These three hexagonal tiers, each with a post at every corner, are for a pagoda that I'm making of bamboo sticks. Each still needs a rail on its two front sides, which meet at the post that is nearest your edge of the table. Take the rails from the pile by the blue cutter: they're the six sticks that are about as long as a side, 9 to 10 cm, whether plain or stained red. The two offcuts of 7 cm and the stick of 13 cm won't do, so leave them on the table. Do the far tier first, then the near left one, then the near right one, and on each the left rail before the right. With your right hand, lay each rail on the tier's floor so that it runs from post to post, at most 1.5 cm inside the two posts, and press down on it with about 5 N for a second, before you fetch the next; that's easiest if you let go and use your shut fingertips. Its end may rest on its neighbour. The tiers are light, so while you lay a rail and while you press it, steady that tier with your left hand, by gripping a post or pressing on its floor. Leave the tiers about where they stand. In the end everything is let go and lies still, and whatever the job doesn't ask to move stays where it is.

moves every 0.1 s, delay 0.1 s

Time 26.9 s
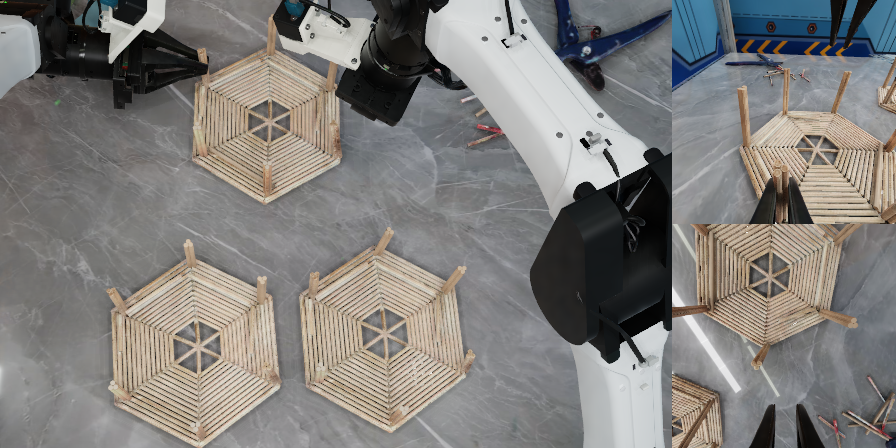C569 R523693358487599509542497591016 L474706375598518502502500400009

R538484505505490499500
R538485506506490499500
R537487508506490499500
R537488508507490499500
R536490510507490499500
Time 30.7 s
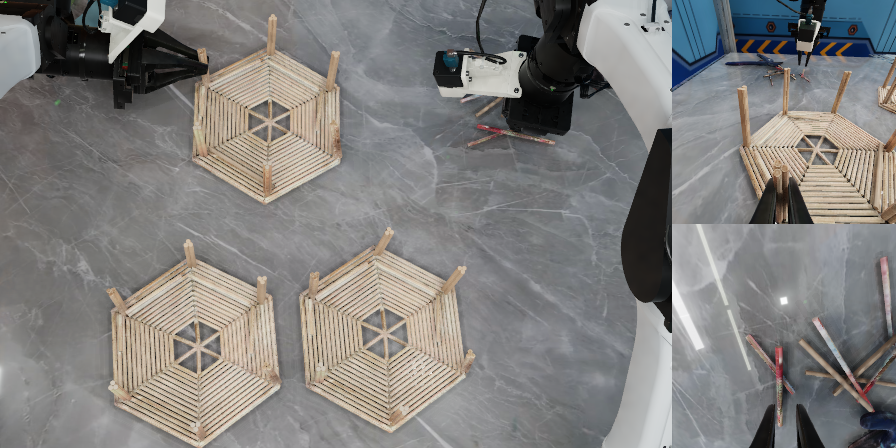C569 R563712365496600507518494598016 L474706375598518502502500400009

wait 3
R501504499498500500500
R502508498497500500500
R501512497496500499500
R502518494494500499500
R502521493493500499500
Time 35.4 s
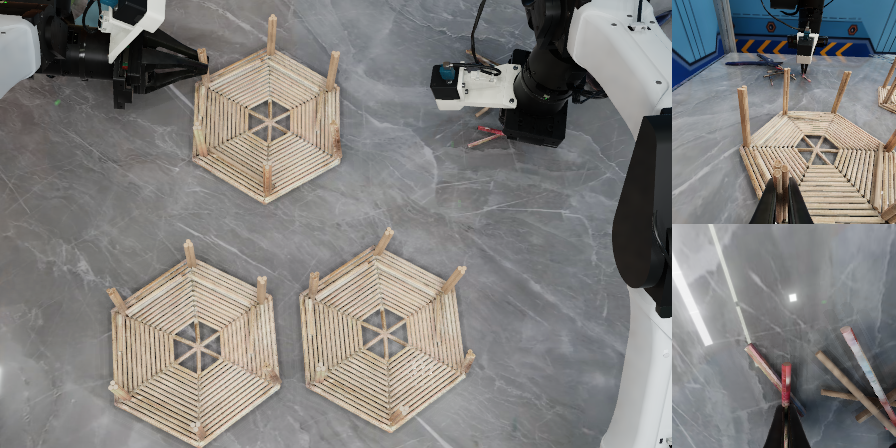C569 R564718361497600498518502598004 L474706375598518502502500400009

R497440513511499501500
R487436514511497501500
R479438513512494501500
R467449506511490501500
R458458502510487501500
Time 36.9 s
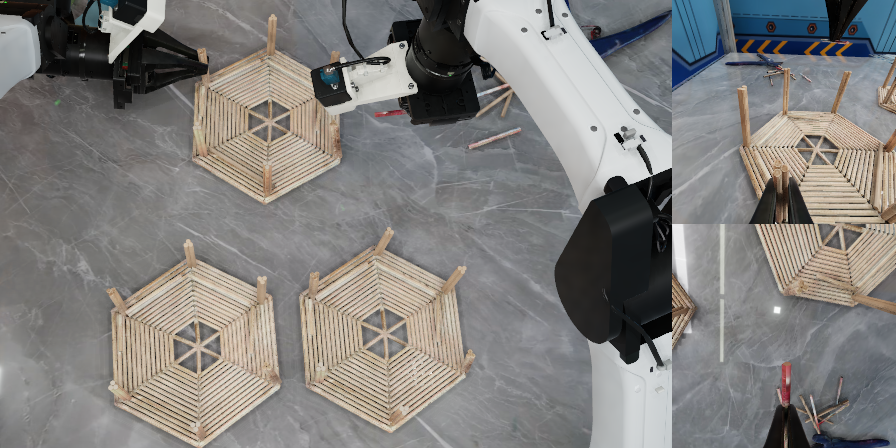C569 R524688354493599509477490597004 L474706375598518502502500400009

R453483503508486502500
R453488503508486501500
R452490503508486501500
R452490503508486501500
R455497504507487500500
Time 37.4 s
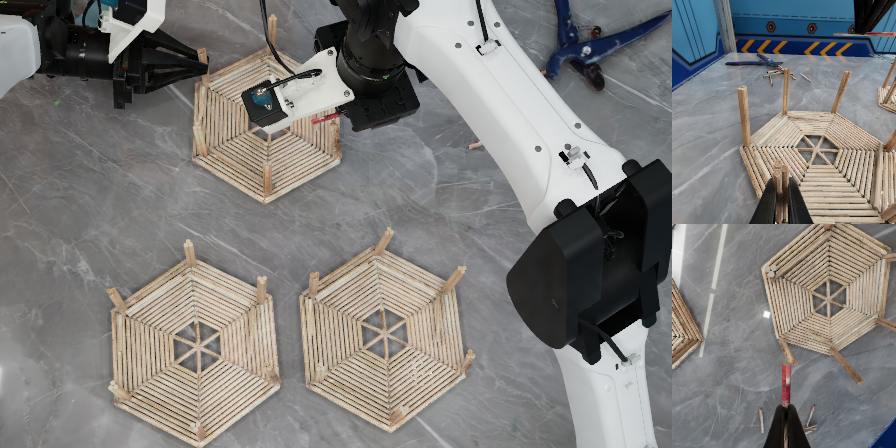C569 R508687351491599509461488591004 L474706375598518502502500400009

R458504503506487500500
R471518503503491498500
R481527504501494497500
R488531507500497497500
R491530508500498498500
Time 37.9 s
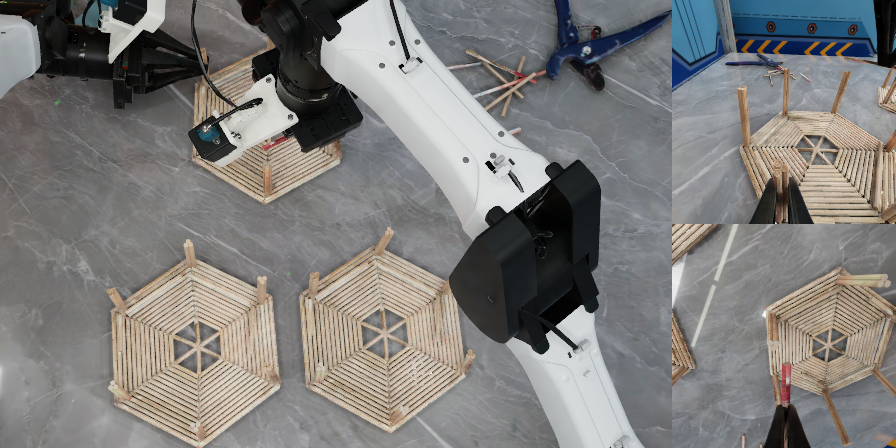C569 R499696348495600504450494586004 L474706375598518502502500400009

R492524509501499499500
R492524509
R492529508501499499500
R492533508
R493536507
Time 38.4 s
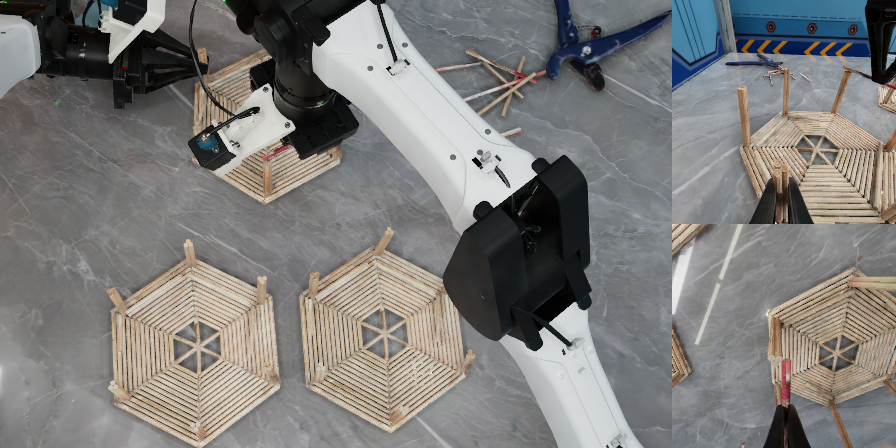C569 R499698348495600504449494586004 L474706375598518502502500400009

R493539507500499498500
R493539507
R493533506
R492525504
R491522504
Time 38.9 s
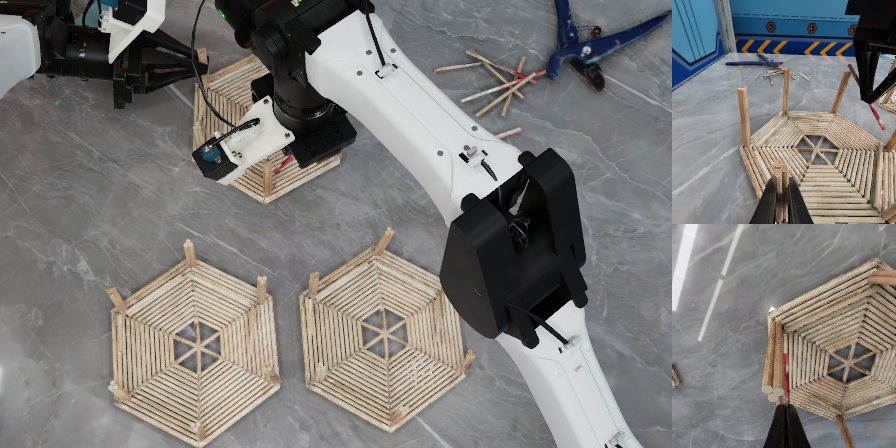C569 R500706349499600502449497586004 L474706375598518502502500400009

R491519504
R490513506502500503500
R487504510504500504500
R487503510505500504500
R486503509505499504500
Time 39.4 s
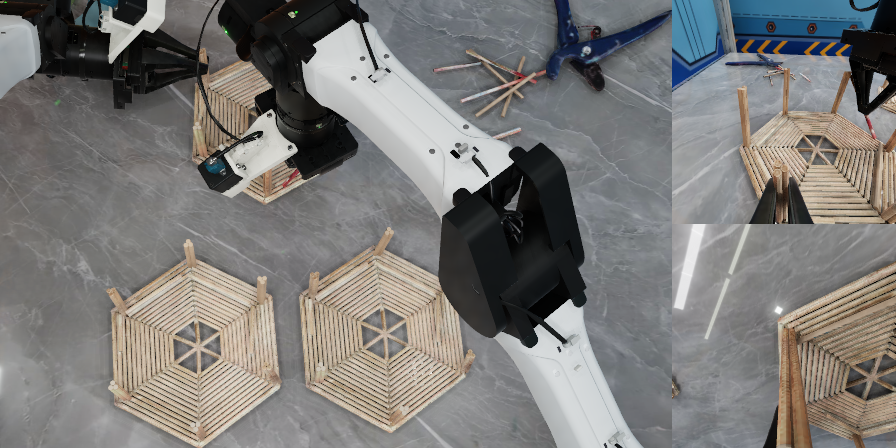C569 R501711347501600500449501586004 L474706375598518502502500400009

R486503510505499504500
R488503510504500504500
R489503509504500504500
R489502509504500504500
R489502509504500504500
R490502509504500504500
R490502509504500504500
R490502508504500504500
R490502508504500504500
R490502508503500503500
R490502508503500503500
R490502508504500503500
R490502508504500504500
R490502508504500504500
R490502508504500504500
R489505509504500503500
R488507510503500503500
R487508511503500503500
R486510512503500503500
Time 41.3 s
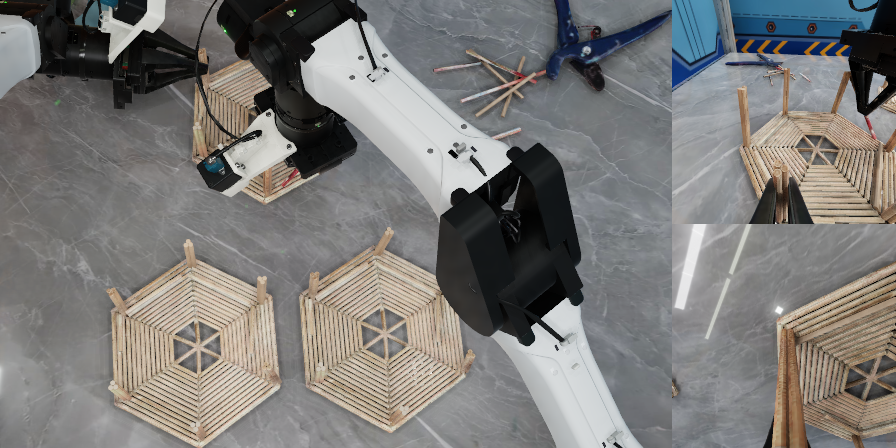C569 R501711347502600499449502586004 L474706375598518502502500400009

R486513512504499503500
R486513512504499504500
R486513512504499504500
R486513512504499504500
R486513512504499504500
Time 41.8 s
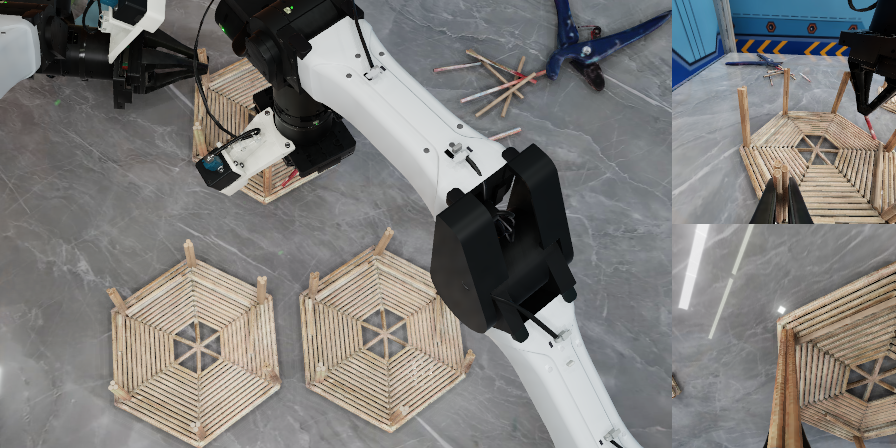C569 R501711347503600498450503586004 L474706375598518502502500400009

R486513512505499504500
R486512512505499504500
R486513512505499504500
R486513512505499504500
R486513512505499504500
R486513512505499504500
R486513512505499504500
R486513512505499504500
R486513512505499504500
R486513512505499504500
R486513512505499504500
R486513512505499504500
R486513512505499504500
R486513512505499504500
R486513512505499504500
R500500500500500500500
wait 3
R498494501502500501500
R497487501503500502500
R495477501505500504500
R493466502507500505500
R489470506508499506500
R487473510510498507500
R487474511510498508500
R486478512510498507500
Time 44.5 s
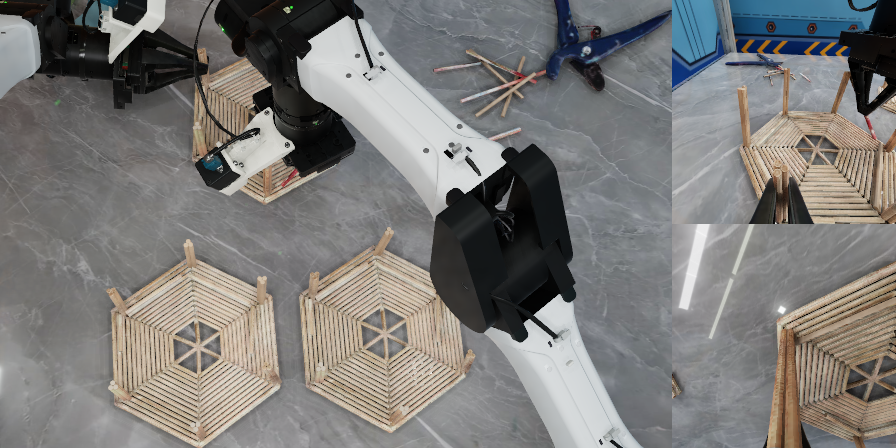C569 R501711347503600498450503586004 L474706375598518502502500400009

R486481512509498507500
R486483513509498507500
R486485513509498507500
R486487514509498507500
R486490514508498506500
R486492515508498506500
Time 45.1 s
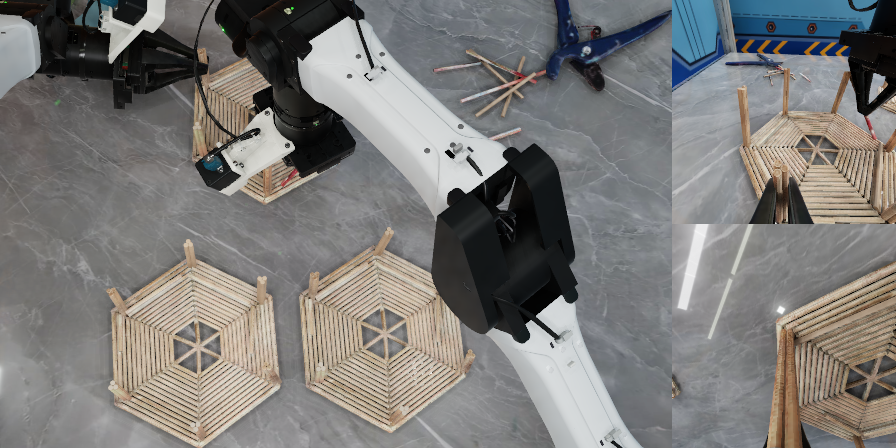C569 R501711347502600498450503586004 L474706375598518502502500400009

R486492515508498506500
R486492515508498506500
R486492515508498506500
R486492514508498506500
R486492514508498506500
R486492515508498506500
R486492515508498506500
R486492514508498506500
R486492515508498506500
R486492515508498506500
R486492514508498506500
R486492514508498506500
R486492514508498506500
R500500500500500500500
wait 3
R498492501502500501500
R497485502503500502500
R496475502505500504500
R494465503507500505500
R493459503508500506500
R492453503509500507500
R492453503510499507500
R493452503510499507500
R494454502509499507500
R499459500507499505500
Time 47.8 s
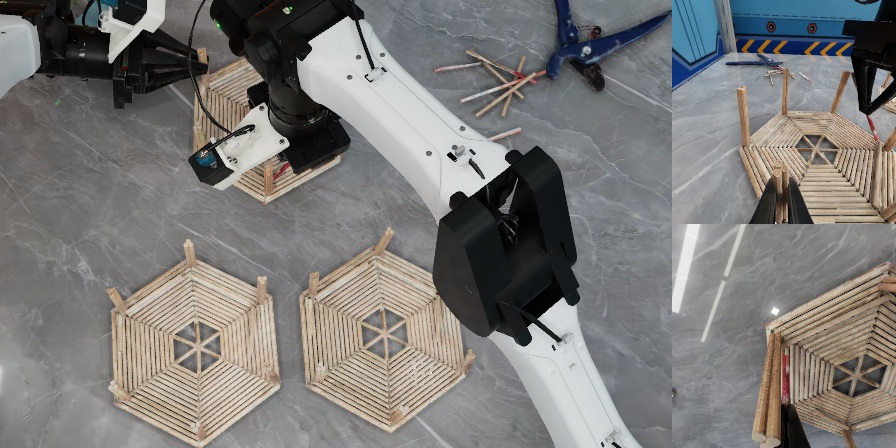C569 R496706350496600506450493586004 L474706375598518502502500400009

R506468495
R509473492
R511474491
R511474490
R511473490
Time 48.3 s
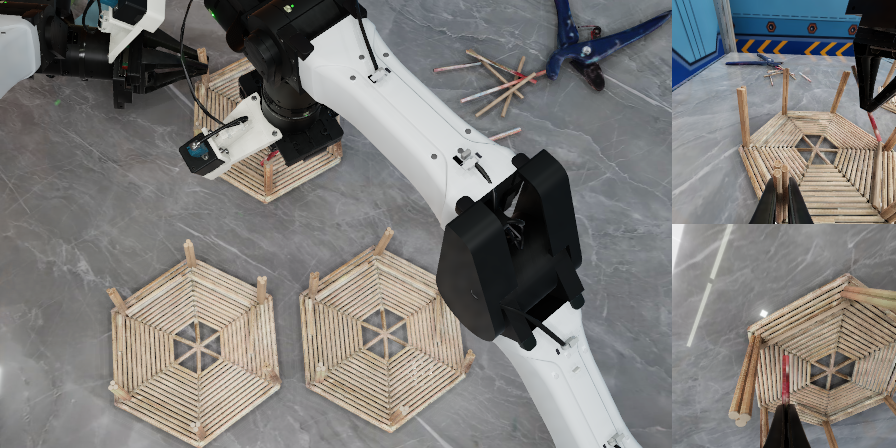C569 R496705351494600507450491586004 L474706375598518502502500400009

R510474491
R509480492
R508490493
R505500496498500498500
R503504498498500498500
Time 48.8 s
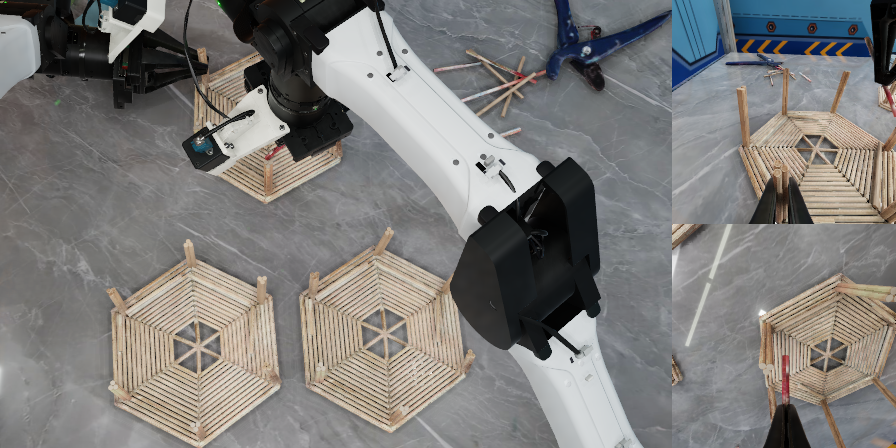C569 R498698348494600508449490586004 L474706375598518502502500400009

R502504500
R500504501
R499504503
R498503503
R498503503
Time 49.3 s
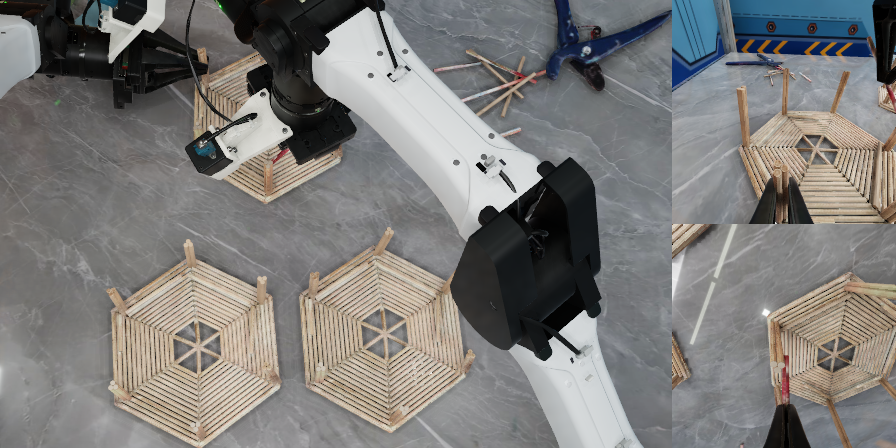C569 R498697348494600507449491586004 L474706375598518502502500400009

R499504502
R500506501
R501507500
R500506500
R500503500
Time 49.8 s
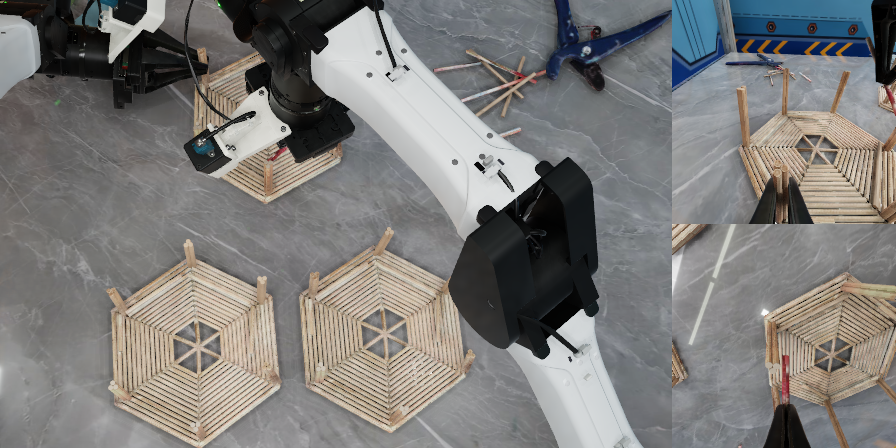C569 R498698348495600507449491586004 L474706375598518502502500400009

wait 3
R498504505
R497507509501499500500
R496511512
R497511512
R498506511
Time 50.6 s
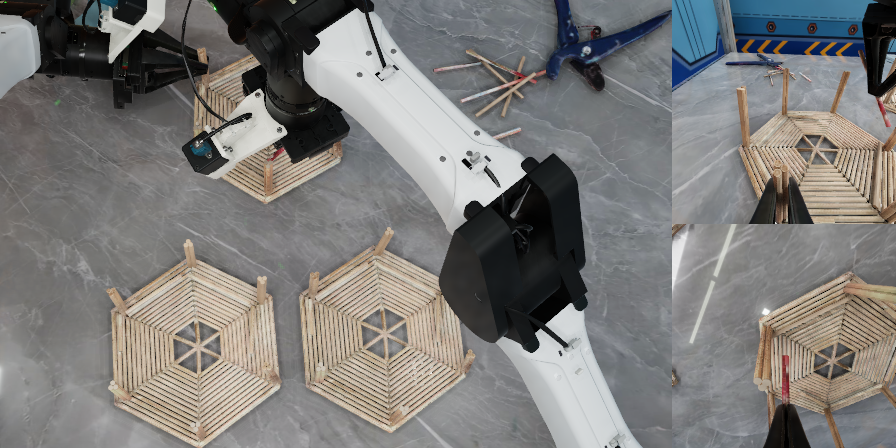C569 R497703350496600506448493585004 L474706375598518502502500400009

R499504509
R500504507501499501500
R501505506
R502507504
R502509503499500499500
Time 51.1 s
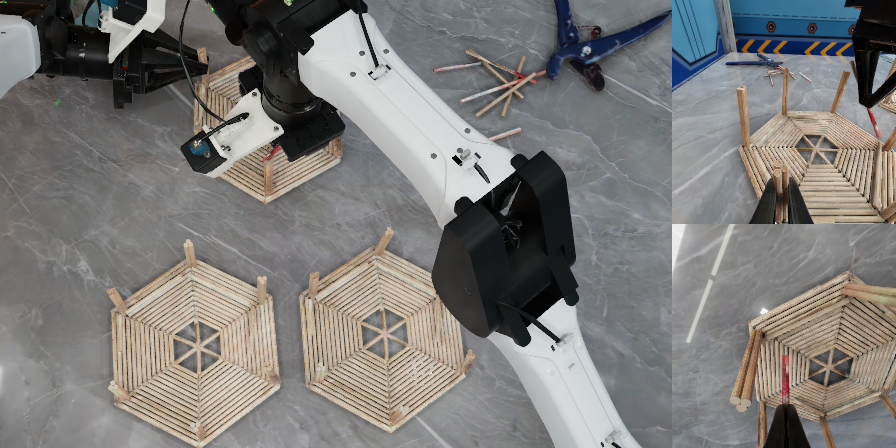C569 R496705351495600507447492585004 L474706375598518502502500400009

R502510503
R502508503
R502503503
R501499503
R502499502
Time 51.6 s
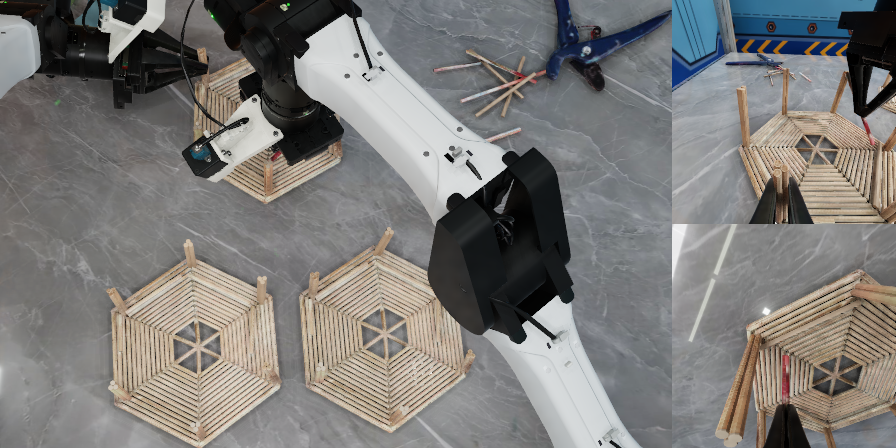C569 R496708352496600506447493585004 L474706375598518502502500400009

R502499502
R502499502
R502498502
R502499501
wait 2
R499498500
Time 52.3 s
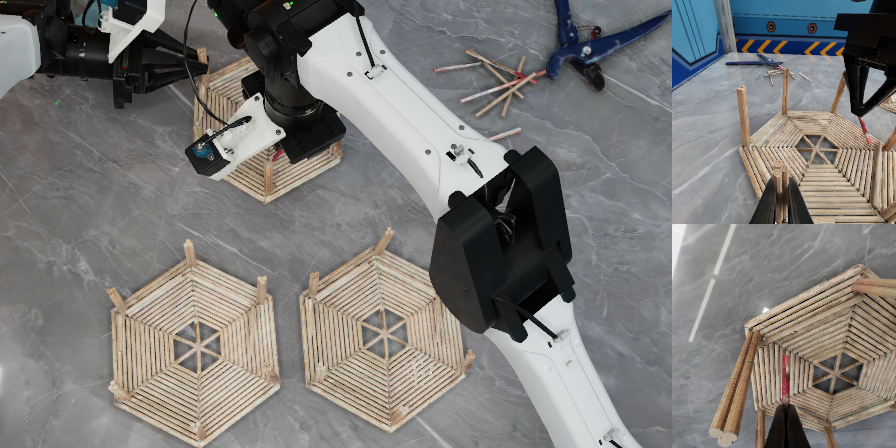C569 R497708352497600506447493585004 L474706375598518502502500400009

R499498500
R499498500
R499498500
R499498500
R499498500
R500502500
R501507500499500500500
R502510500499500498500
R503510501499500496500
R504513502500501494500
R505515501500501492500
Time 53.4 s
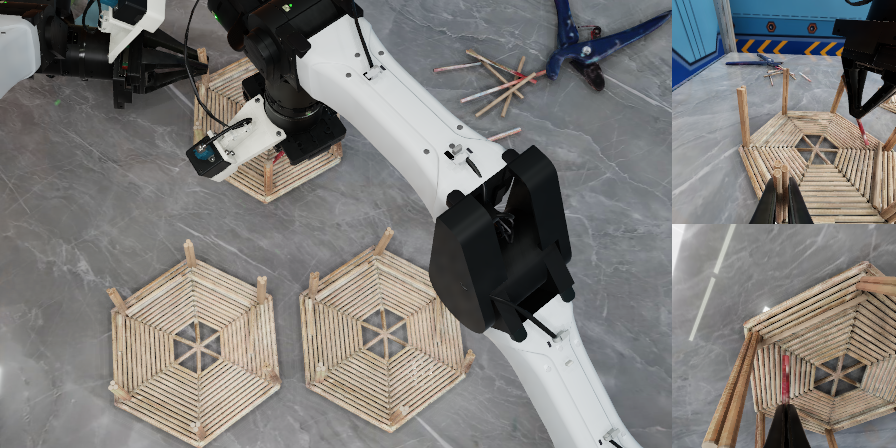C569 R497710353498600507447493585004 L474706375598518502502500400009

R507517498500501490500
R508516498500501489500
R509516498500501490500
R510519498500502490500
R510522498499502489500
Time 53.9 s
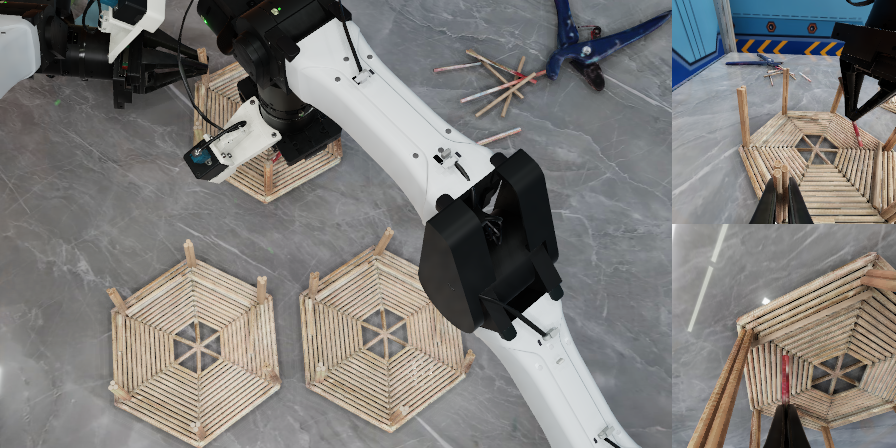C569 R497710353504599510446494584004 L474706375598518502502500400009

R511524498499502489500
R512525499499503488500
R513526499499503489500
R513527499499503489500
R513527499498503490500
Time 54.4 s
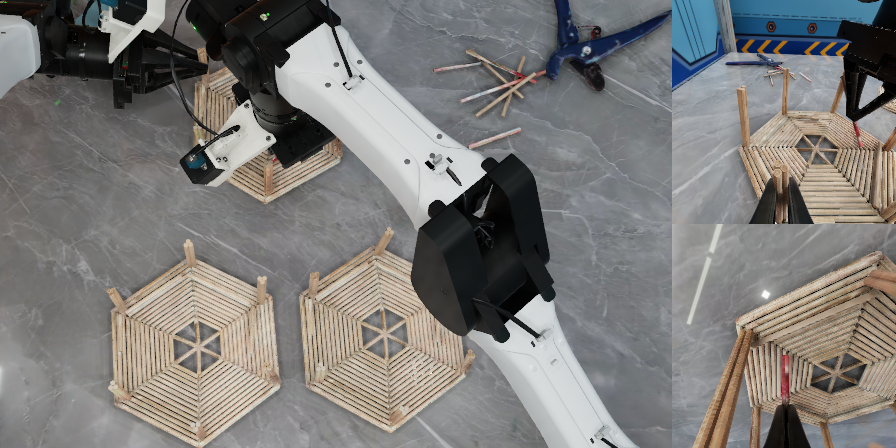C569 R497710353507599512446494584004 L474706375598518502502500400009

R513527499498503490500
R513527499498503491500
R513527499497503491500
R513527499497503491500
R512525498497502493500
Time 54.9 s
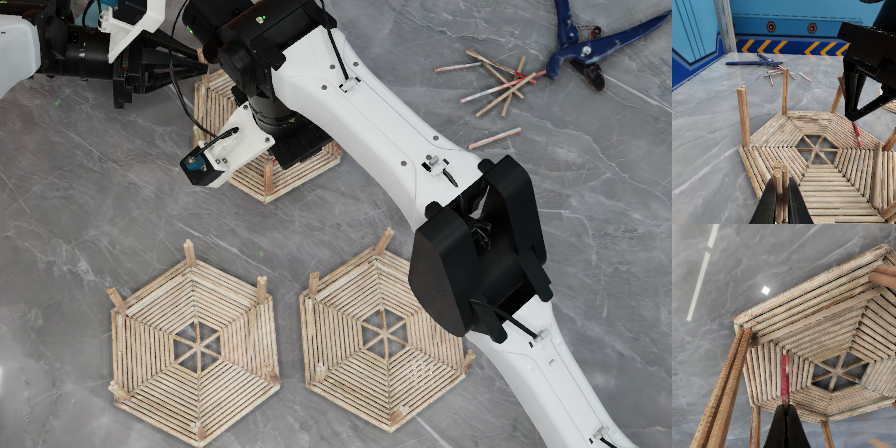C569 R498711354511598514446494584004 L474706375598518502502500400009

R510523497496502494500
R508521496496502496500
R505516494495501497500
R503512493496500498500
R502508492496500499500
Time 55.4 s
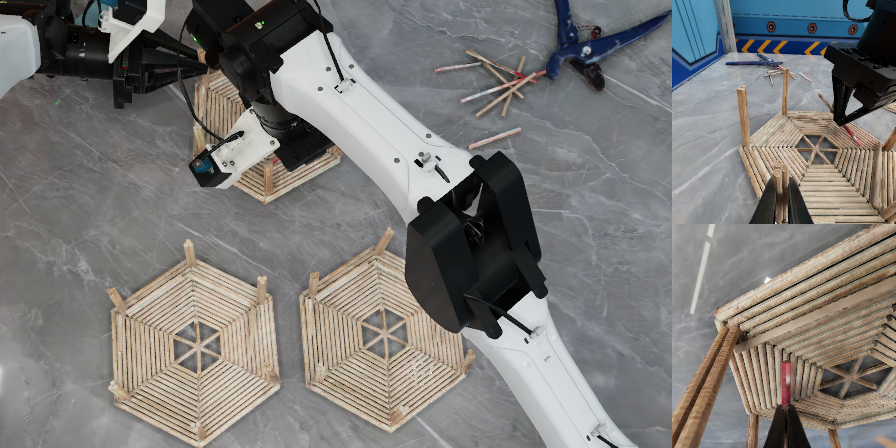C569 R500716356515598514448496585004 L474706375598518502502500400009

R500504491496499499500
R500502492496499499500
R500501492496499499500
R501501493496499499500
R501501493497499500500
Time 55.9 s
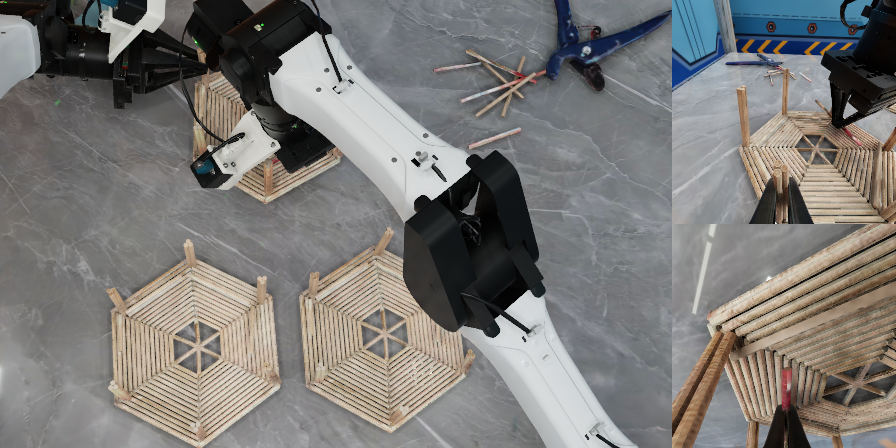C569 R500717356516598514448497586004 L474706375598518502502500400009

R501500493497499500500
R501501493497499500500
R502500494497499500500
R501499494
R501499494
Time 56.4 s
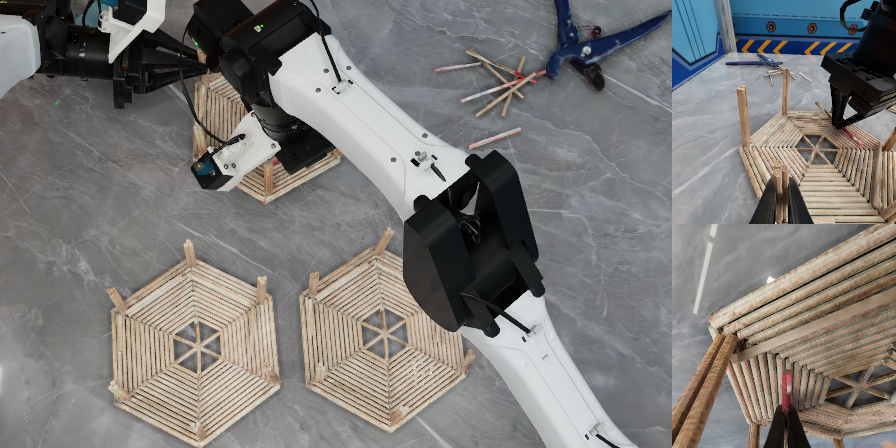C569 R501717355516598513448497586004 L474706375598518502502500400009

R501499494
R501499494
R501499494
R501499494
R501499494
R501499494
R500492495499499501500
R500486497500499502500
R499478498501499503500
R497469500503499504500
R496469501504500505500
R494468507507500506500
R490469511508500509500
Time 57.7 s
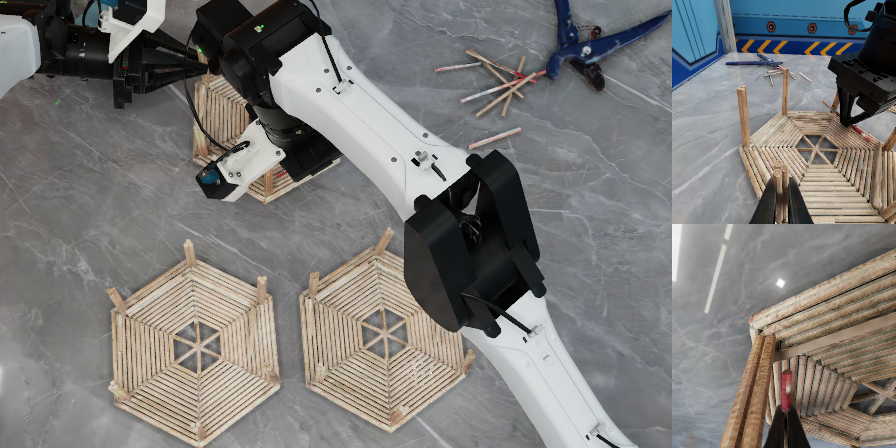C569 R502717351518598507448504585004 L474706375598518502502500400009

R489471510507500511500
R487472508506499513500
R485474506504499515500
R484476504502499516500
R483477502501500517500
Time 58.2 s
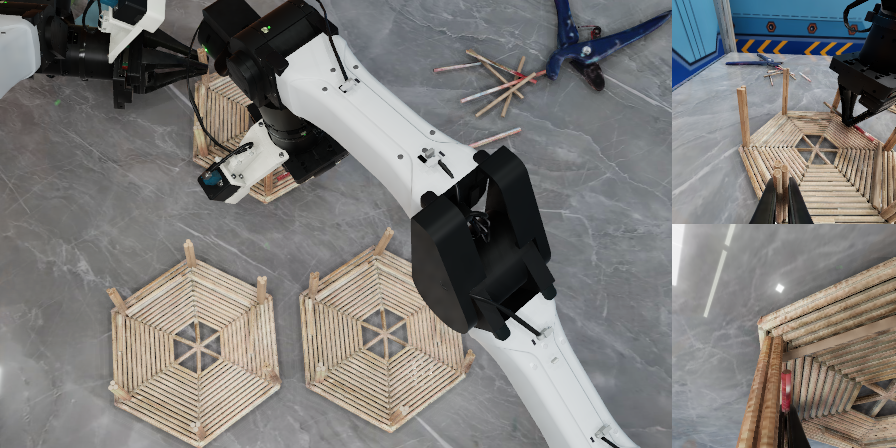C569 R502717350513599505447503585004 L474706375598518502502500400009

R483478501500500516500
R484479500500500516500
R485479501501500513500
R487479503503500511500
R488479504503500509500
